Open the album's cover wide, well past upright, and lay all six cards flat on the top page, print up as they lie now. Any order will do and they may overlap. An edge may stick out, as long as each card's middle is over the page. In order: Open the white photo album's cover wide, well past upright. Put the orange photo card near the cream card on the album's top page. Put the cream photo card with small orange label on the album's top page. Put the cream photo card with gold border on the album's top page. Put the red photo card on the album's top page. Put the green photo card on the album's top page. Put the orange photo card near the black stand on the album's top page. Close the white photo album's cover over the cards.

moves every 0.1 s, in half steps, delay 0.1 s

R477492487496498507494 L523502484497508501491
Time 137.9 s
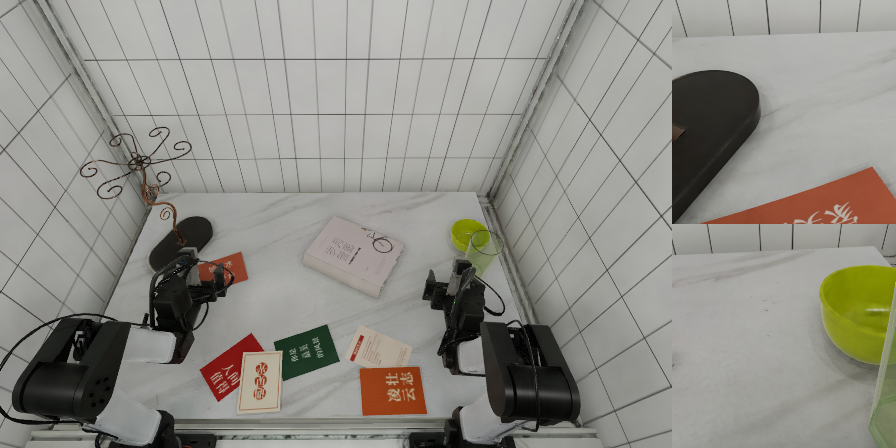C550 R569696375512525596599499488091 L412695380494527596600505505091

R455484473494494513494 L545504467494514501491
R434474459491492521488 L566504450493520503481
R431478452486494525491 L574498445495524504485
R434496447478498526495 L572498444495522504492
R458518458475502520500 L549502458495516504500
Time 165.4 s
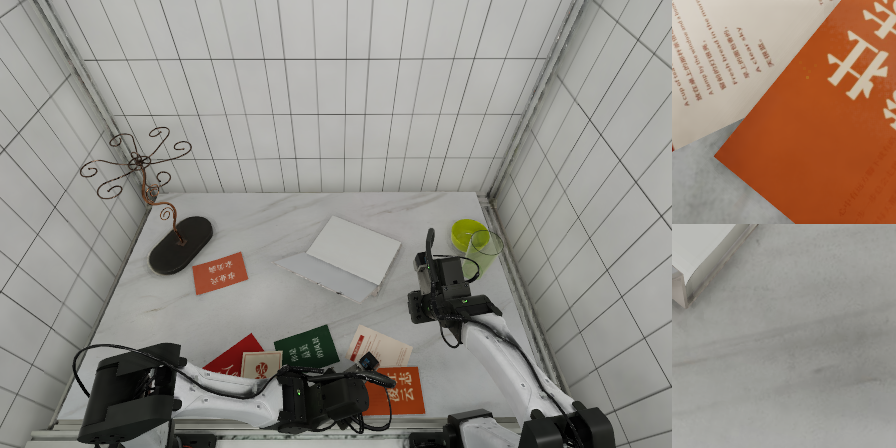C550 R546695354486583553598504519029 L509712309547577542564504423009

R509490504504502493500 L506472502502502494500
R509490504505502492500 L506472502502502494500
R510490507505502492500 L506472502500502493500
R511490505504502493500 L508470503500502493500
R511488505504502493500 L506474502502502494500
R509490504504502493500 L506478502502502494500
R508488505504502493500 L503482502
R510488507505502492500 L503482502
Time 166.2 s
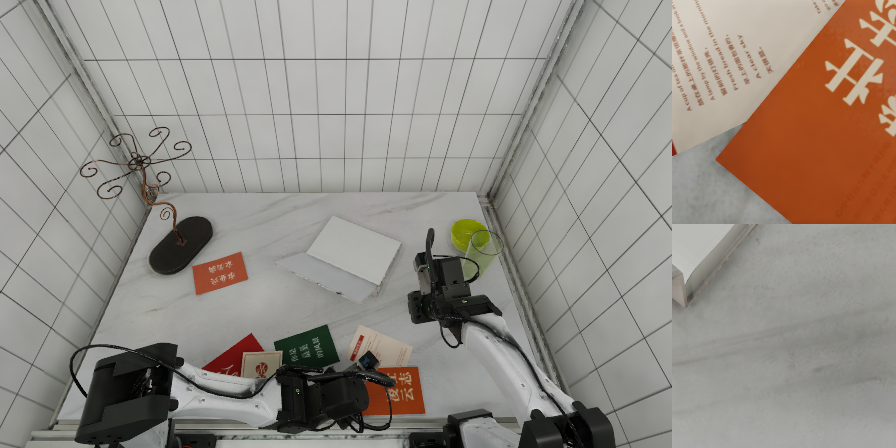C550 R546695354487584553598504519029 L509710309548577542564503423009

R510488507505502492500 L503482502
R510490507505502492500 L503482502
R510488507505502492500 L503482502
R510488507504502493500 L503484502
R510488507504502493500 L502492501
R510488507505502492500
R508488505505502492500
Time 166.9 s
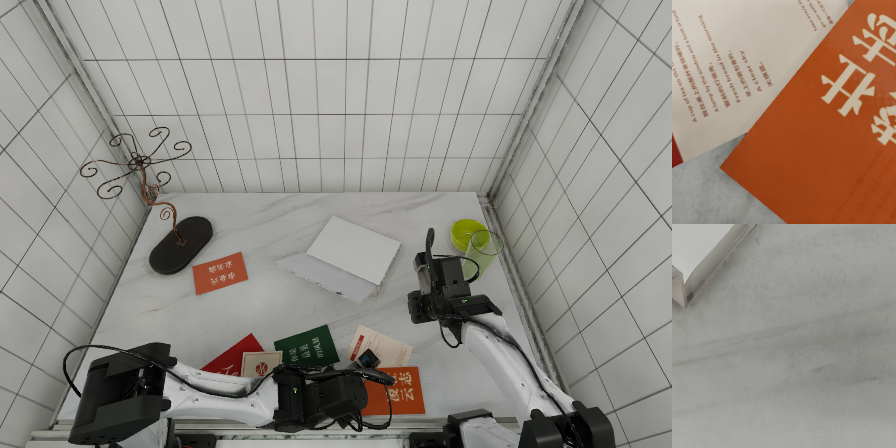C550 R546695354487584553598504519029 L510708310550576543563502423009

R510490507504502493500
R509490482496504495500 L492490495504498493500
R509490461487506494500 L483480489510492488500
R509490434476510496500 L470466483518486480500
R508488414471512498500 L466456478524482475500
R510490418471512498500 L470458483522480474500
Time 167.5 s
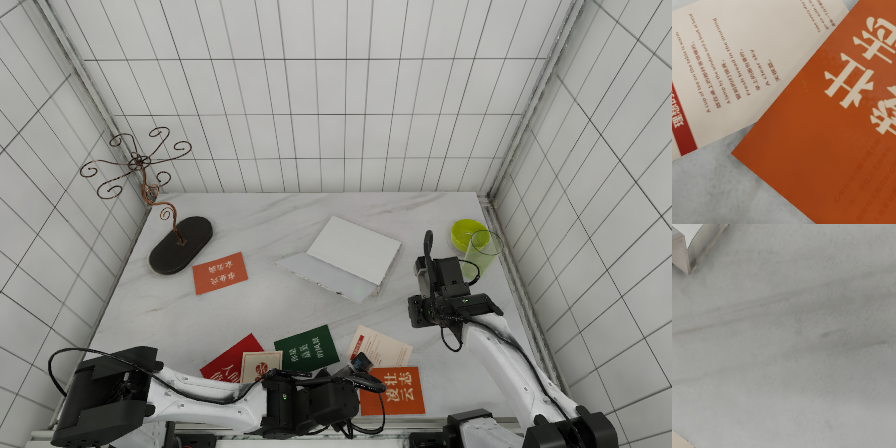C550 R546695348487588546598506516029 L507705308553571547564503424009

R510496408466512497500 L477464495520480477500
R511498402462512497500 L480470501516480479500
R511498407463510498500 L482480502513482484500
R510496404465510499500 L486488503509486489500
R508496407465510499500 L491492503507490493500
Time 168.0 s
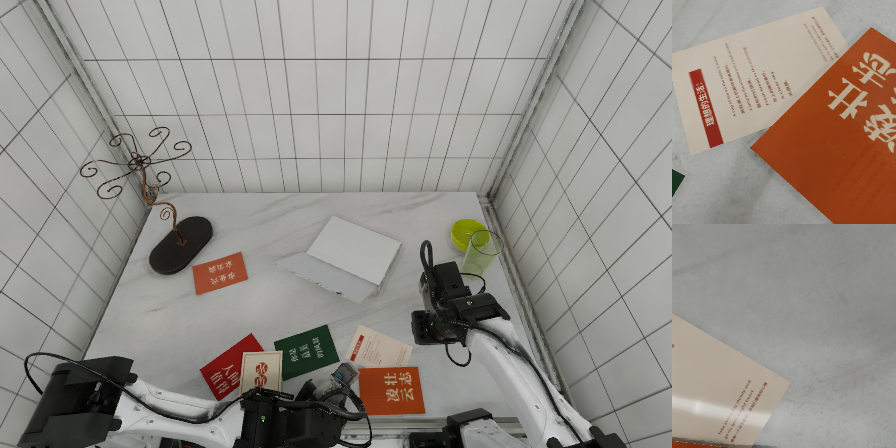C550 R546695333489596527599509508029 L503699305557559558570503428009

R506496411467508500500 L493498503503492495500
R505494429474506500500 L493502500501494498500
R506494439479506499500 L494504498
R505492448484504499500 L494504498
R504492453487502498500 L494504498
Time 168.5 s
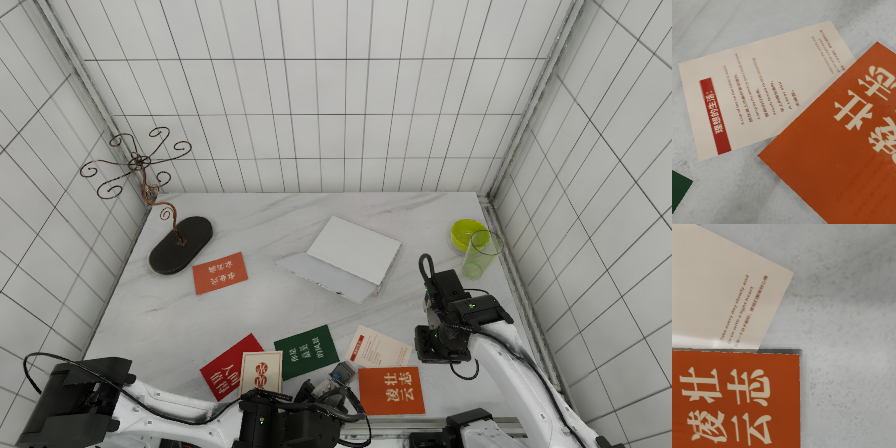C550 R546695321488599510599512500029 L503698305557557560571502430009

R506492458487502498500 L494504498
R507494464489500498500 L494504498
R507494467489500498500 L494504498
R505494470492500497500 L494504501
R507494471492500497500 L494506501
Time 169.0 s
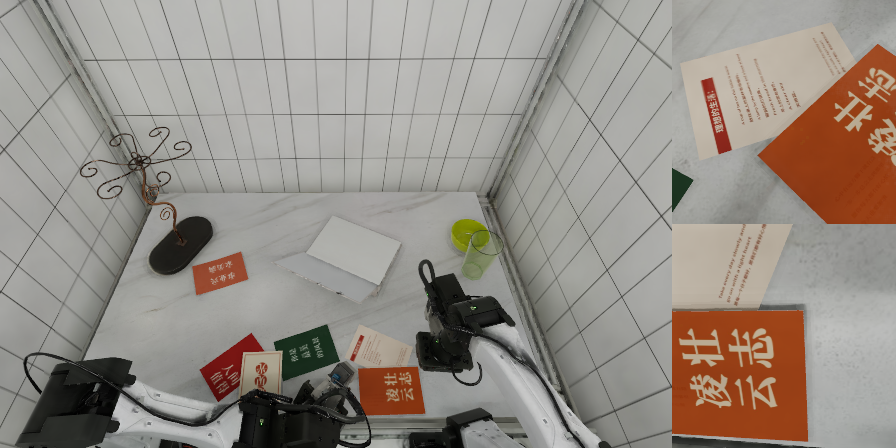C550 R546695316487599503599513497029 L503697305557556561572502431009

R507494471492500497500 L494506501
R506494476495498497500 L496506499
R508494481 L497504501
R507494486 L497504501
R506494487 L497504501
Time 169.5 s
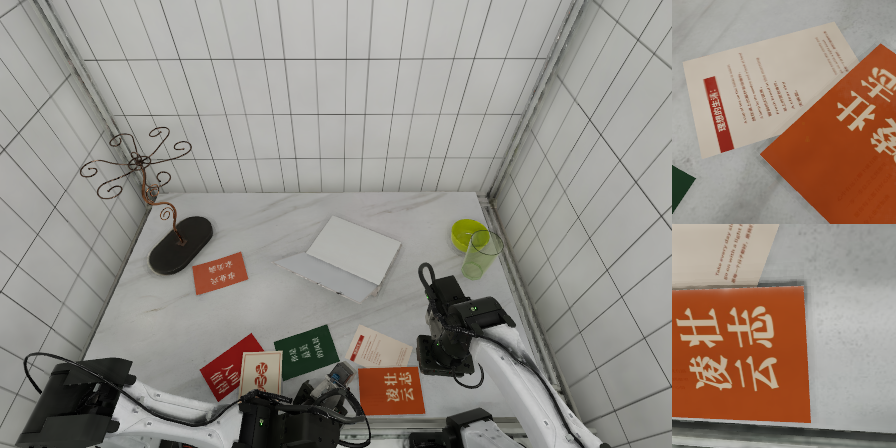C550 R546695313486599500599513495029 L502698305556556561572502431009

R507494490 L497504501
R507496490 L497504501
R507494490 L497504501
R507494490 L497504501
R507494490
R507496490
R507494490
R508496491
R507496493
R506496494
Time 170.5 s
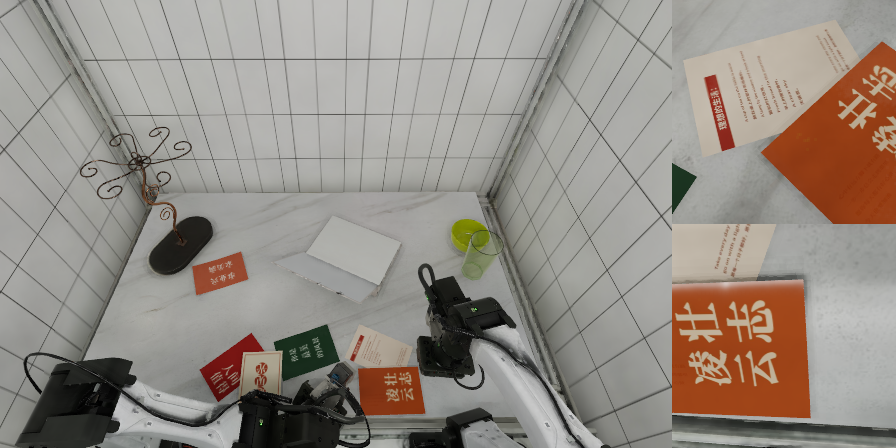C550 R546695312487599499599513495029 L502698305556556561572502431009

R506496494
R506496494
R506496494
R506496494
R506496494
R507498497
R506500499
hold
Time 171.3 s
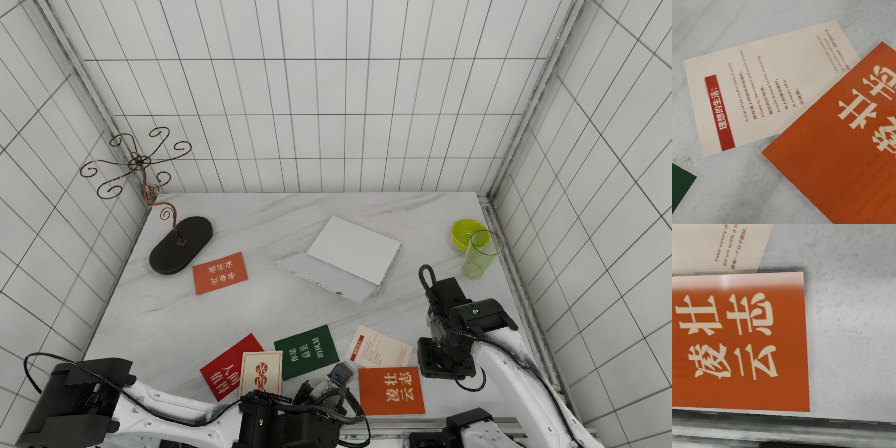C550 R546694312487599499599513496029 L502698305556556561572502431009

hold
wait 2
R500522500 L508520505
R498546499 L518540512
R495574497 L527562517
R492590497 L533572519
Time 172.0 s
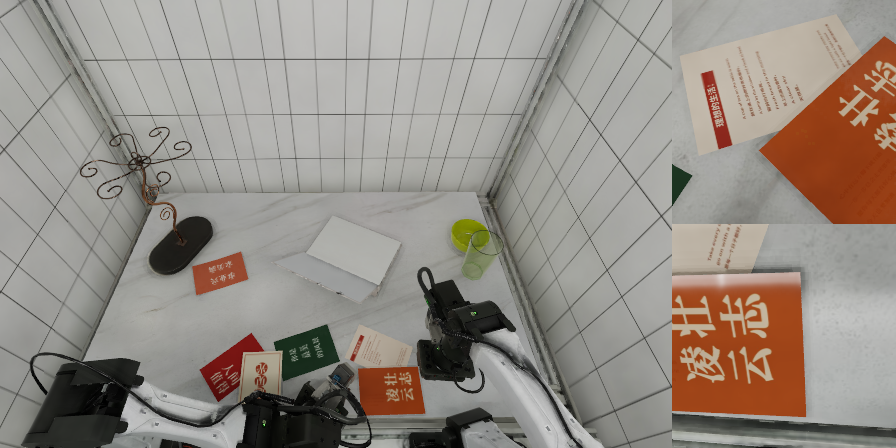C550 R546698311488599498599512497029 L503701306555557561573503432009

R490580505504504501500 L535556516
R490572512506506502500 L535540509499504490500
R489570517508506503500 L532534506500506488500
R491562513506506502500 L525530502499506490500
R492552512506506502500 L519528500499506494500
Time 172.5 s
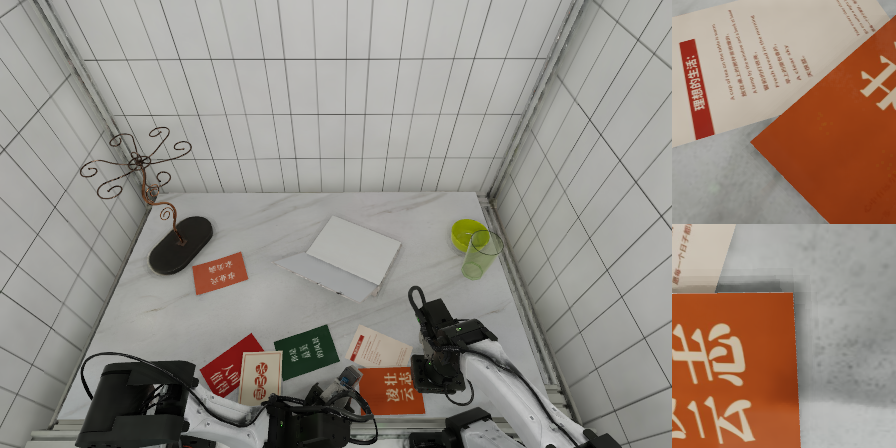C550 R545712309488599497599512497029 L505714309553557562574505433009

R494538513506506502500 L517520499499504494500
R495532511504504501500 L517518499499504494500
R499528504 L507528497498504499500
R502526501 L501534496497506505500
R502522497498504499500 L488544492494508513500
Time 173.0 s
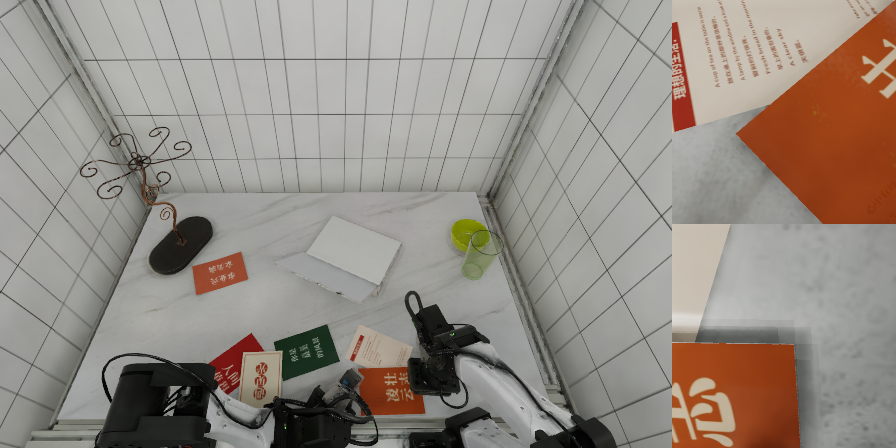C550 R545718310488599499599512497029 L507717309555556562574503432009

R503518495 L477558487491510521500
R504518493 L471566486491510525500
R504518493 L465574484490510530500
R503518492 L472572484490510530500
R503518492 L478570483491512528500
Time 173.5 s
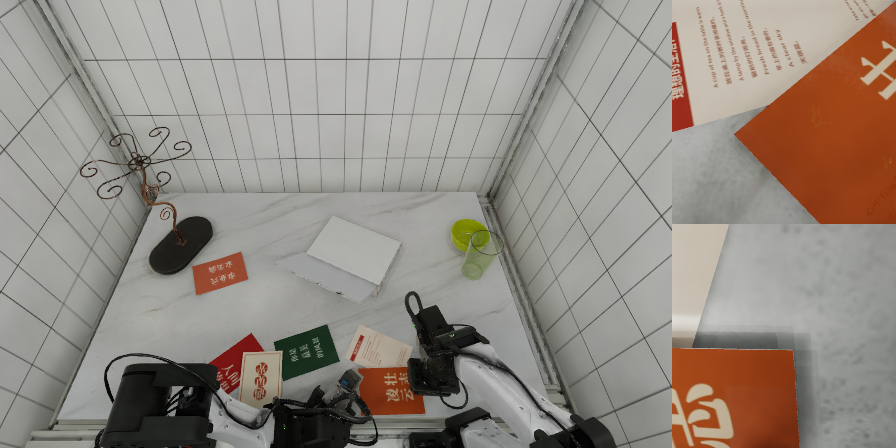C550 R545718310487599499599513497029 L507717309555555562574502432009

R503518492 L489566481490512527500
R504518493 L501560479487514523500
R504518493 L510556478487514520500
R504518493 L512554474488516518500
R503518492 L515552474486516517500
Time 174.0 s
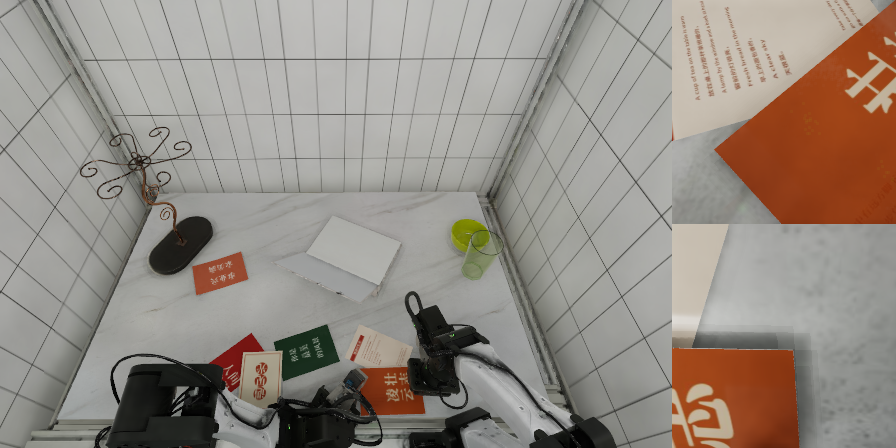C550 R545718310487599499599513497029 L510717309556555562573502432009

R503518492 L514550475487516516500
R503518492 L510550478487514516500
R499516494 L505548477489514517500
R493514496498502503500 L508546477488514514500
R493514496 L508548477488514514500
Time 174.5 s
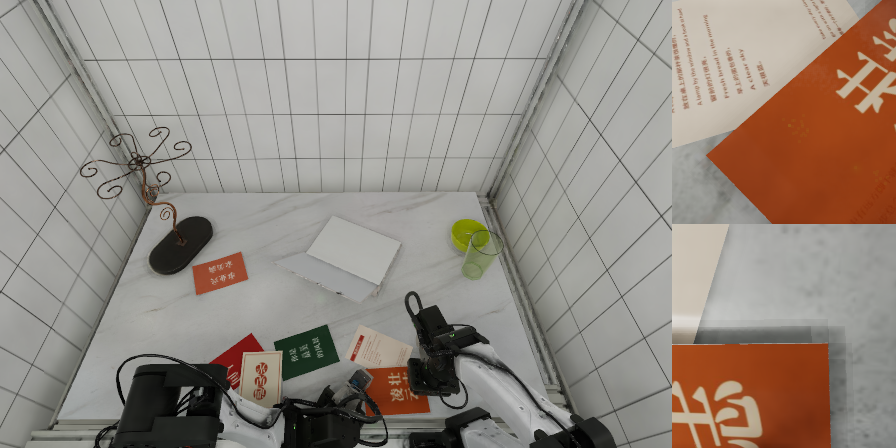C550 R545718310488599499599512497029 L512717309557555561573501431009

R487512498498502506500 L507546478488514514500
R481512500499502509500 L507546478488514514500
R477510502498502511500 L505548477488514514500
R477510502500502512500 L505548477488514514500
R476510501500502512500 L505546477488514514500
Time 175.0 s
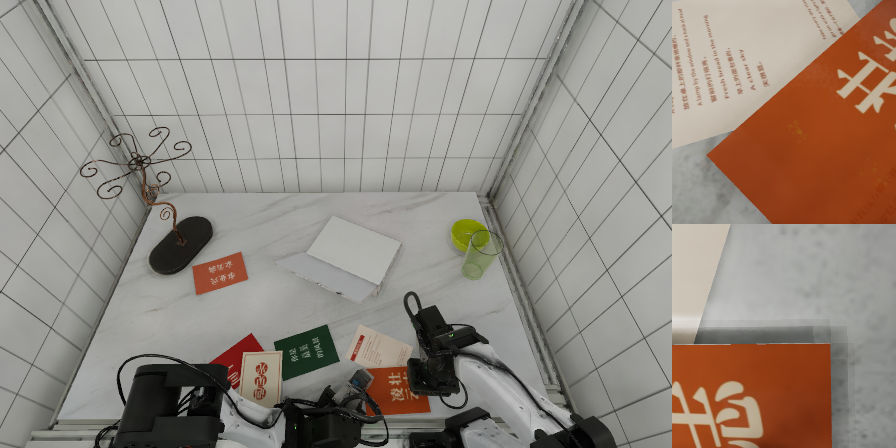C550 R545718310489599499599511497029 L512717309557555561573501431009

R476510501500502512500 L505546477488514514500
R476510501500502512500 L505546477488514514500
R477510502498504513500 L505546477488514514500
R477510502498504513500 L505546477488514514500
R476510501498504513500 L505546477488514514500
R476510501498504513500 L505546477488514514500
R476510501498502513500 L505546477488514514500
R476510501498502513500 L505548477488514514500
R472504503499502516500 L505546477488514514500
R466498504499500516500 L505546477488514514500
R463490505491500518500 L505546477488514514500
R461484505482500517500 L505546477488514514500
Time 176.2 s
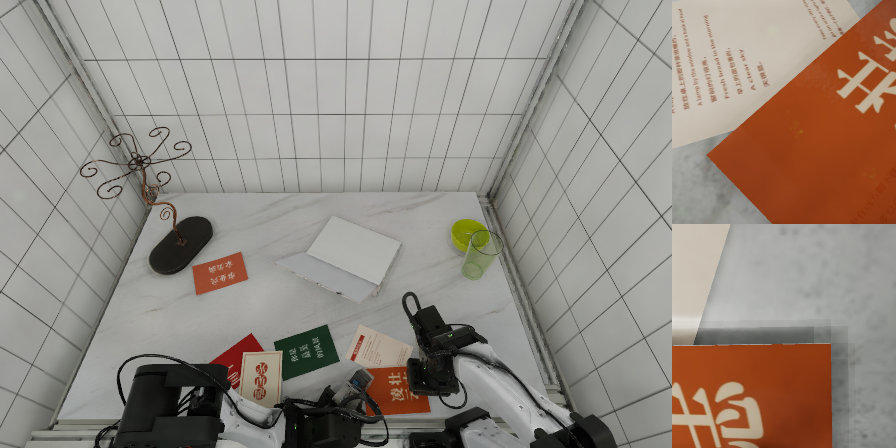C550 R545718310490599499599510497029 L512717309557555561573501431009

R460480503468496520500 L505546477488514514500
R460482500459494523500 L505546477488514514500
R460484495456486531500 L505546477488514514500
R460484488457480537500 L505546477488514514500
R460474488466480545500 L505546477488514514500
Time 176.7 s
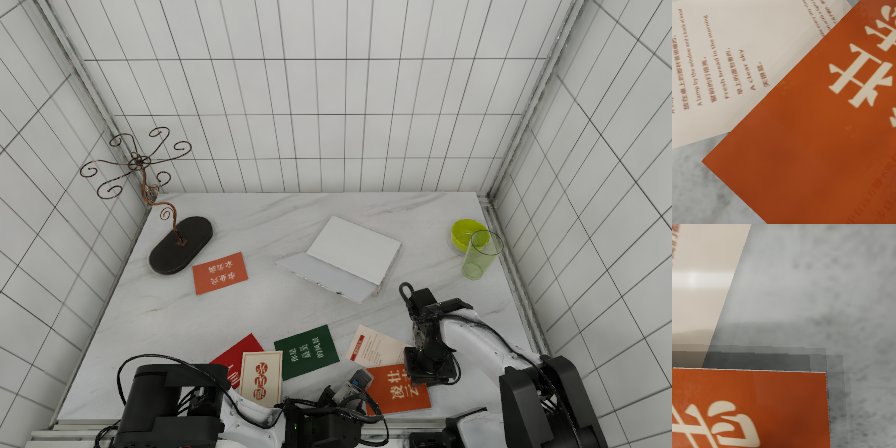C550 R545716312491597478600509499030 L512717309557555561573501431009

R460466484472482551500 L505548477488514514500
R459456483480488556500 L503546478488512514500
R460452481484494561500 L500546478488512514500
R458448480485498564500 L497546479491512513500
R460446481486500565500 L493546478491510513500
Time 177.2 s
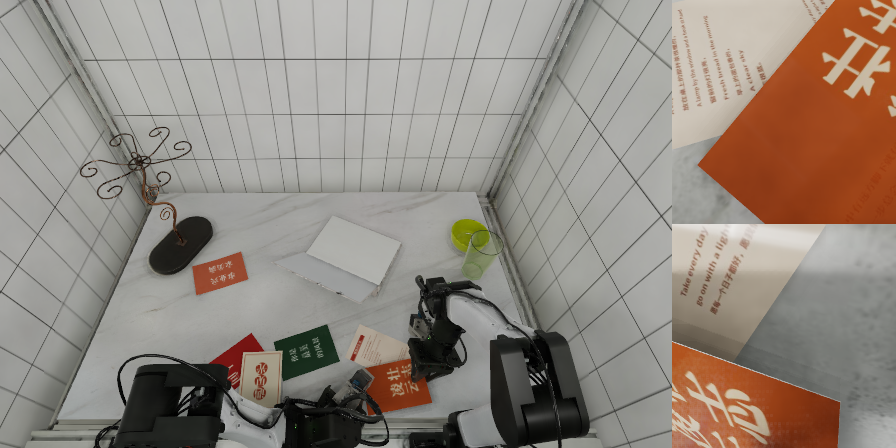C550 R544711313475591467596529506030 L512717309557555561573501431009

R458446480486500565500 L491546480491510513500
R459450478486498565500 L490546479491510513500
R464454479488496566500 L490546479493510514500
R465456480488496566500 L490546479493510514500
R467456481491498566500 L490546479493510514500
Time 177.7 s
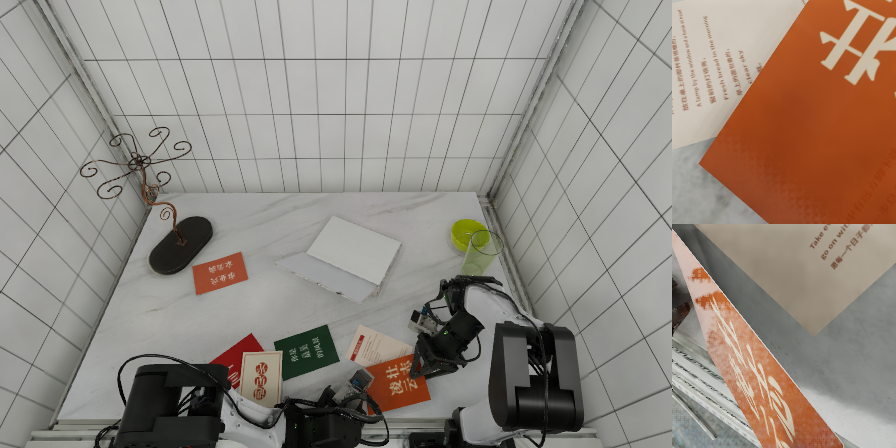C550 R541704312447576463581559505030 L513717309557555561573501431009

R468454484492498564500 L490546479493510514500
R471458486492500552488 L490546479493510514500
R474464488493500541488 L489544481492510516500
R478470490494502527483 L487544480492510516500
R481476492494504520489 L486544481492508516500
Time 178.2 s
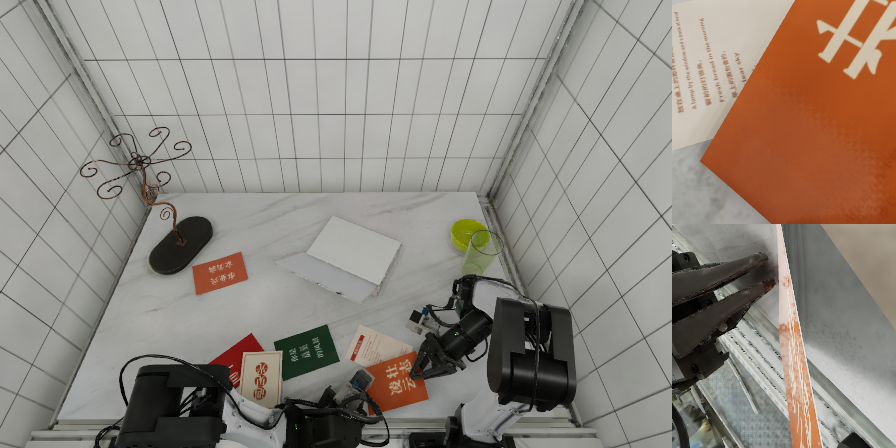C550 R538700311430559460562578507015 L513717309557554561573501431009

R486478493490506515495 L486544481492508516500
R487480491490506512500 L486544481492508516500
R488482492488506511500 L486544481492508516500
R488482492488506511500 L486544481492508516500
R487480494488508511496 L485538483492508516500
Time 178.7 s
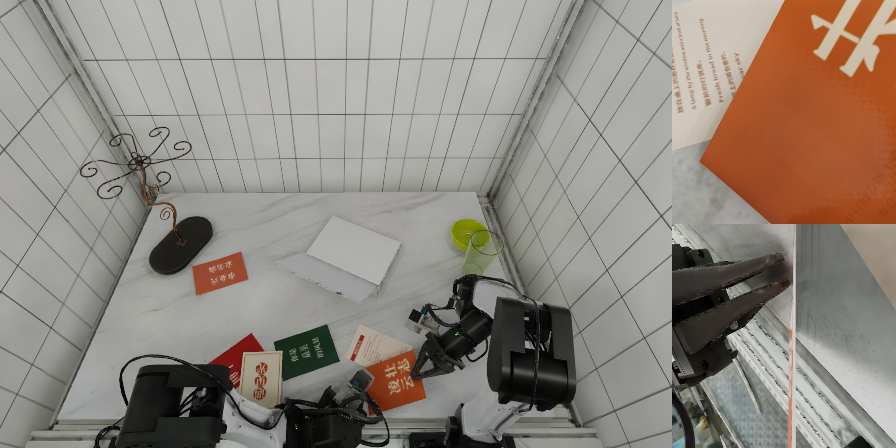C550 R538699311429557460560580509004 L513717309557554561573501431009

R487478494488510511500 L482534484492508516500
R486466496492522512500 L475504486494506513500
R485456497497530512500 L469480489495504511500
R482454495496528514500 L470474490496504509500
R479456491491526513500 L475460498
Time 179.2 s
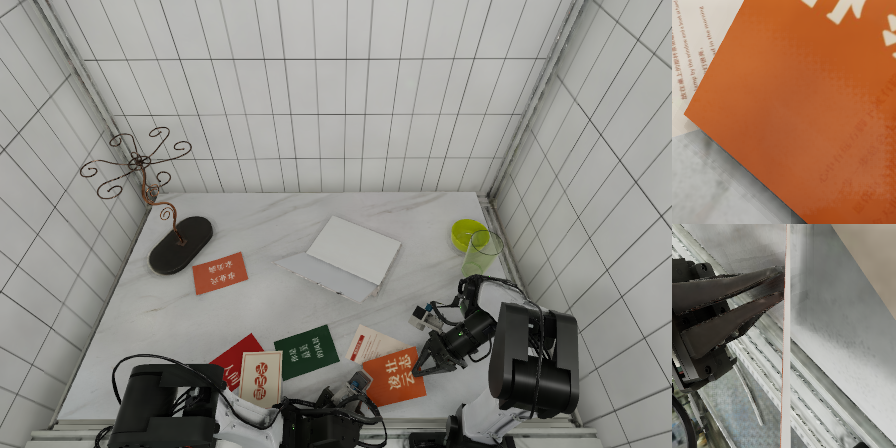C550 R538697313426559467560580509001 L510717307556558559571502430009

R479462489487526513500 L488446504502498497500
R482466488487526513500 L493436507503496492500
R483466489490524512500 L499432509503496488500
R483470489487520513500 L501436510504494486500
R483474489487518513500 L502442511506494487500
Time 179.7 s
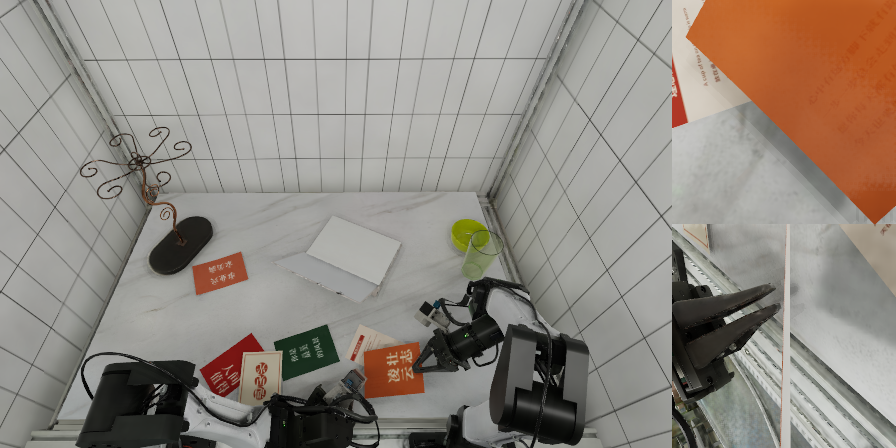C550 R538693313422559477559580506001 L506713307554561558570505429009

R483478489487516513500 L505448510506494487500
R483478489488516511500 L504448512506494487500
R485478490488516511500 L504444512506494487500
R485478490488516511500 L504438512505494484500
R485480490488516511500 L506440513505494484500
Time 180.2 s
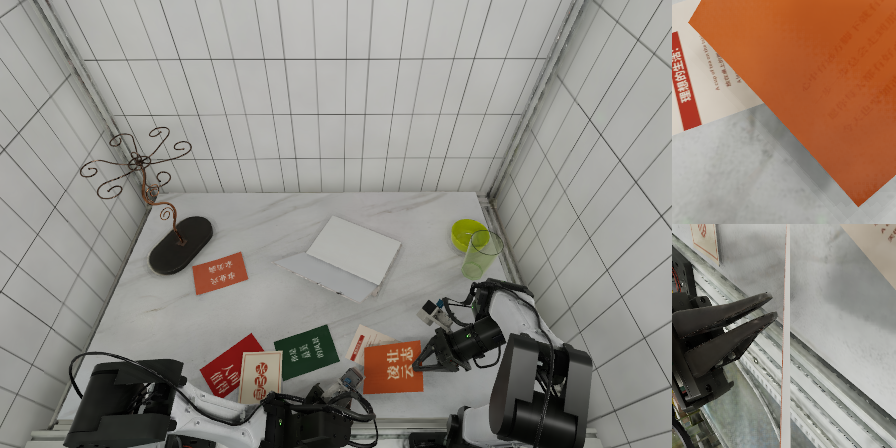C550 R537691313421559481559581504001 L505711307554561558570505429009

R483482489487514513500 L508448513507494486500
R484484487487512513500 L508456513506494487500
R486486488487510513500 L508458513506492487500
R486486488488510511500 L508456513506492487500
R486488488488508511500 L511456512507494486500
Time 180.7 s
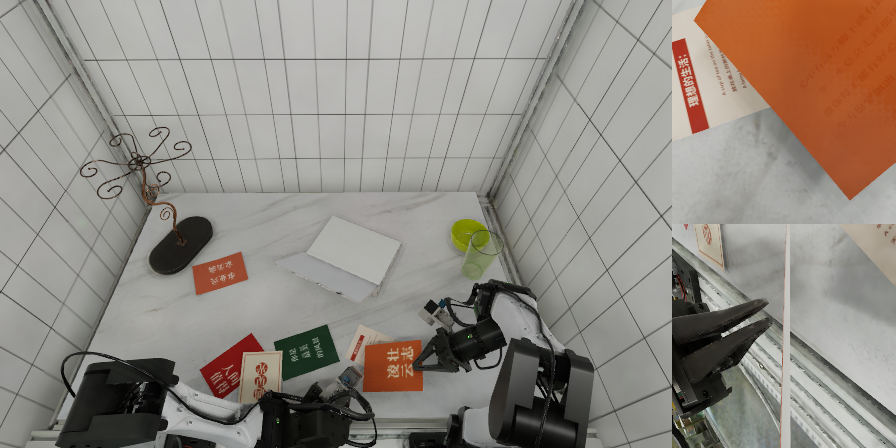C550 R537690313421558483559581503001 L505709307554561558570505429009

R485488490488508511500 L511454512505494484500
R485488490488508511500 L514454512505494484500
R486488488488508511500 L513454513505494484500
R485488490488508511500 L514454512505494484500
R485488490488508511500 L514454512505494484500
R486488488488508511500 L514454512505494484500
R487488491488510511500 L514454512506494483500
R485488490488508511500 L514454512506494483500
R486488488488508511500 L514456512505494484500
R486488488488508511500 L513460509504496486500
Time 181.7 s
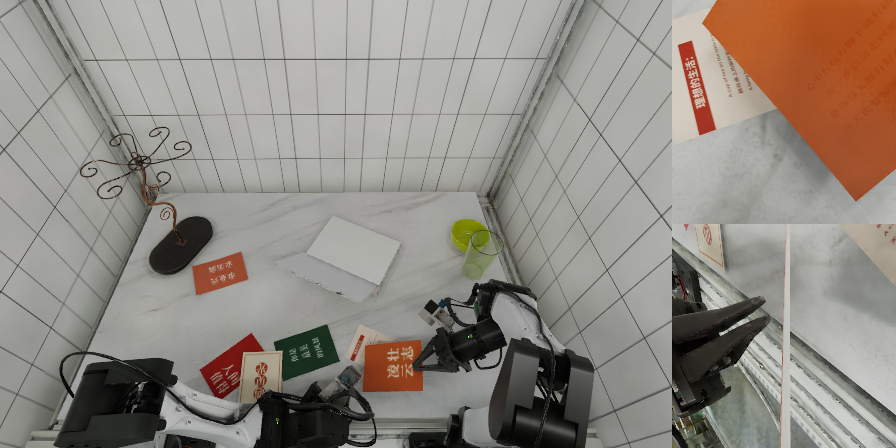C550 R537690313420558483559581503001 L504709307553561559571506430009

R486488488488508511500 L513460509504496486500
R485488490488508511500 L513460509504496486500
R485488490488508511500 L513462509504496486500
R488488492489508510500 L513462509504496486500
R490490493490506508500 L513462509504496486500
R491492492490506508500 L513462509504496486500
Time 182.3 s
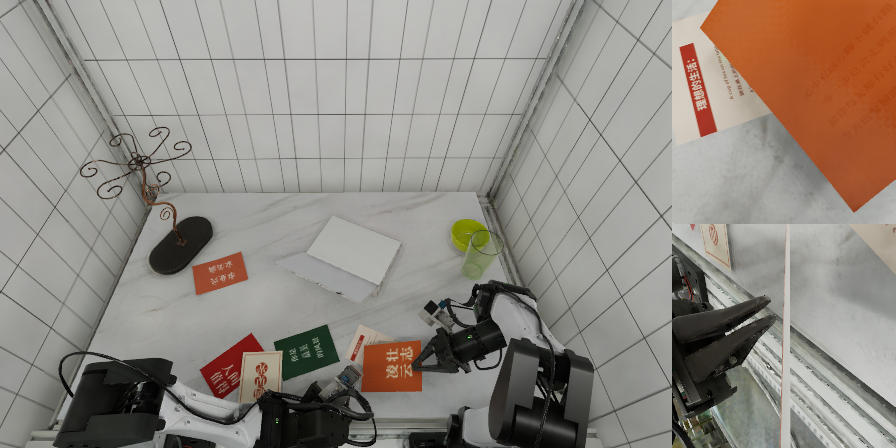C550 R537690313419557483557582501001 L504709307554560559571506430009

R491492492493506507500 L513462509504496486500
R490492493493506507500 L513466509503496488500
R490492493493506507500 L511476505502496489500
R492492495493506507500 L509484504502498494500
R492492495493506507500 L508490503
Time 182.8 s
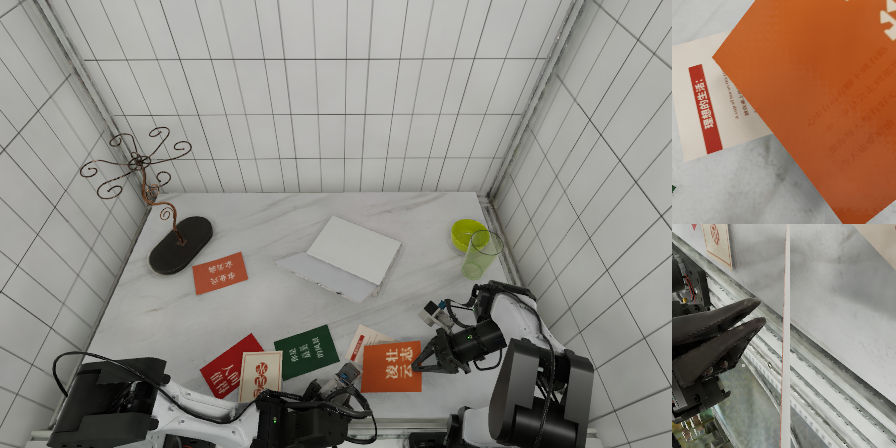C550 R536690313419556483557582500001 L505705308555557561572504431009

R492492495493506507500 L508490503
R492492495493506507500 L509490501
R501482517493514510500 L500486526504508498500
R512472541493520510500 L489482550504518501500
R522462565495526511500 L479478572508526503500
R527458580497528512500 L475482575507534507500
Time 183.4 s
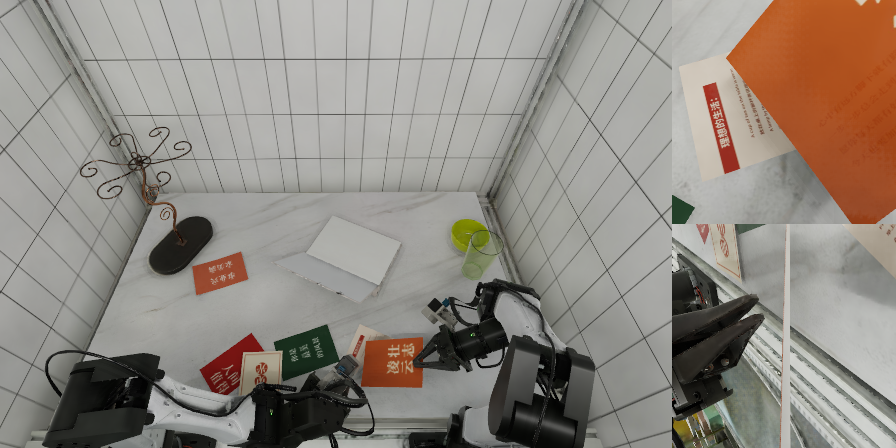C550 R538688316417555487556583497001 L504703314556556561571504430009

R529456581497530512500 L483486563509544508500
R518466560495524511500 L496494536507542507500
R518466560494524513500 L498494529507542507500
R521464564494526513500 L498494529506544509500
R526460577496530514500 L490488544507544507500
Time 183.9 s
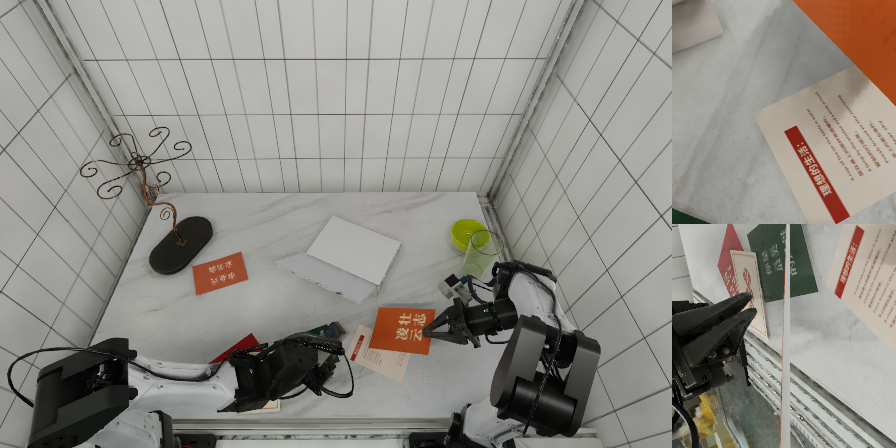C550 R544682330415552501552585490001 L498700328562556555561510421009

R521466564496526514500 L493488533507536504500
R512464565495524516500 L505490515505534503500
R507464574495524516500 L513488502503532502500
R506460583496526514500 L510486507502528501500
R485462586497522515500 L507488507502520501500
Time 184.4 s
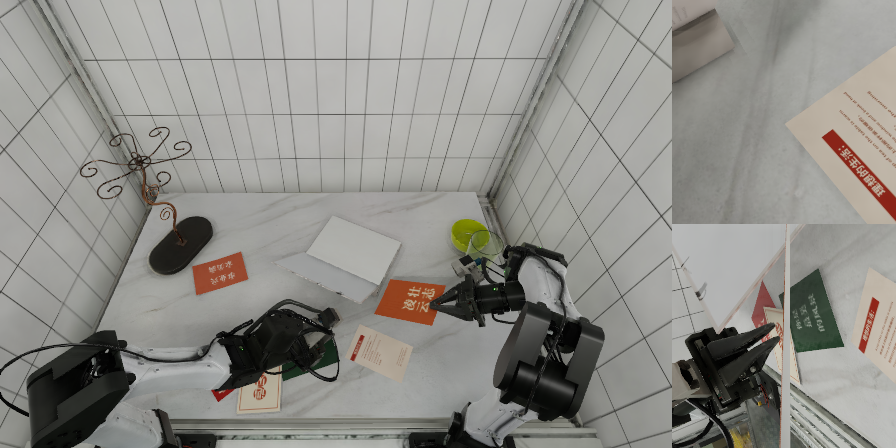C550 R548675343413548514545587482001 L495699336567557548548515414009

R463464583499516516500 L508494498500514500500
R447466585498514518500 L511496490500512500500
R464476567500512514500 L512496493498510499500
R463476571503512514500 L510496495498508499500
R456470574505510515500 L510496495499508497500
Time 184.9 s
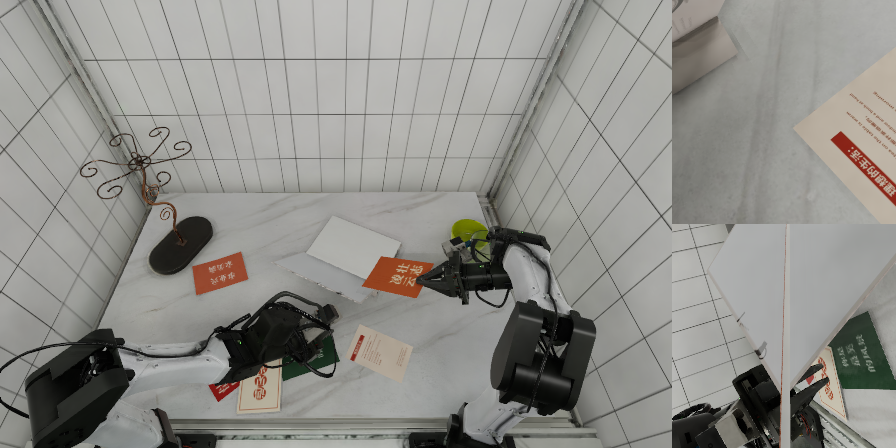C550 R541670354412543519538589476001 L494698338568557546545516412009

R444464583507508514500 L510494495499508497500
R454466570508506513500 L510494495499508497500
R465480580510508511500 L510494495499508497500
R469492587510508511500 L510494495498508496500
R467502591511504509500 L510494495498508496500
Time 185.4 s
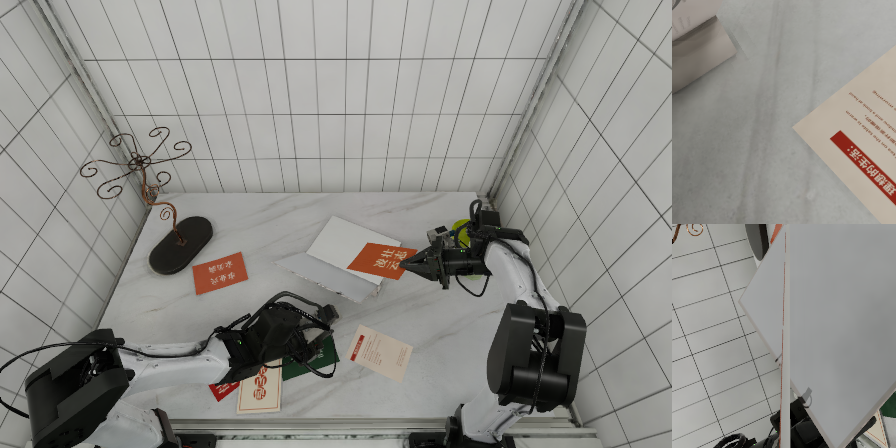C550 R532668364410538521532590472001 L494699337569557545545516412009

R475524593512502508500 L509494497499506497500
R485536596513502506500 L508494498
R490542596514502504500 L508494498
R490528577515500503500 L507494500
R489526576517500504500 L507494500
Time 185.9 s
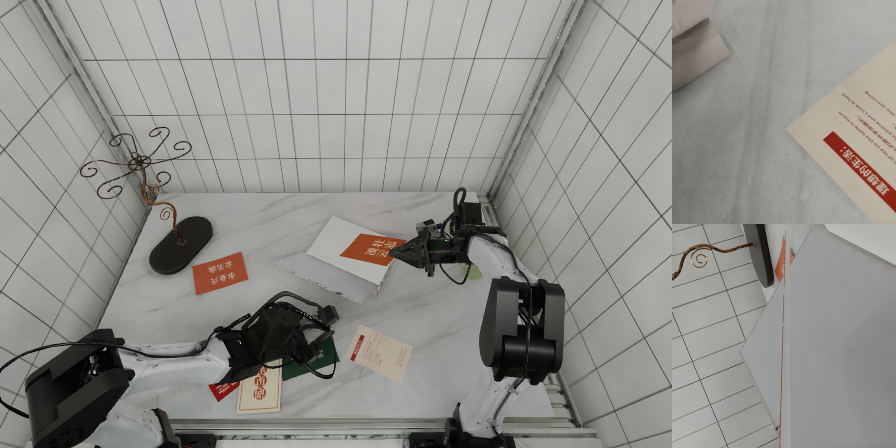C550 R529677377410536522529591469001 L495698337569557544544516411009

R489530579518500502500 L507494500
R490542589516500501500 L507494500
R490536574514498500500 L508496498
R489538572516498501500 L506498499
R488540573516498501500
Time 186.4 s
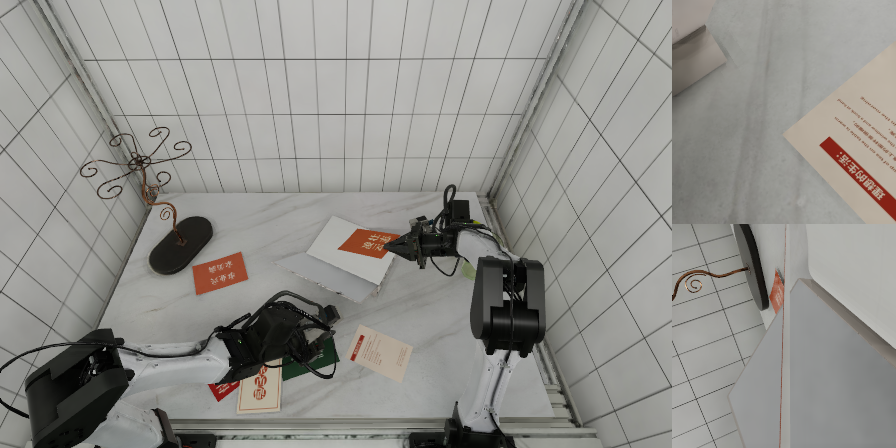C550 R528686388409535523528591470001 L495698337570556543543516411009

R487550582516500501500
R482566575517500504500
R479572565517500506500
R483548548518500505500
R483536537520498506500
